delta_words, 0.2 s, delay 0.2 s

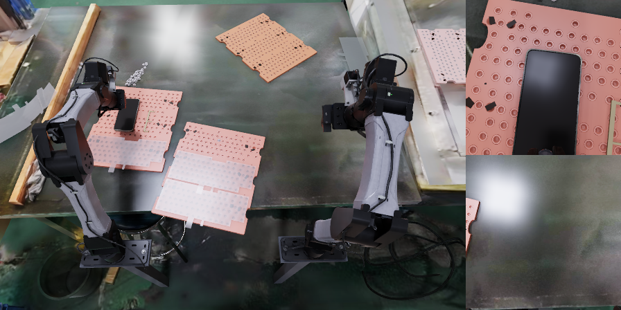R 302 626 475, 0 88 47, 100 0 1, 92. L -421 811 699, -8 82 56, 99 2 10, 11. Camera 932, 1 86 51, 100 -1 0

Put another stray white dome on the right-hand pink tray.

R right 0 L right 59 up 28 near 8 tipaway 1 cw 6 close 4
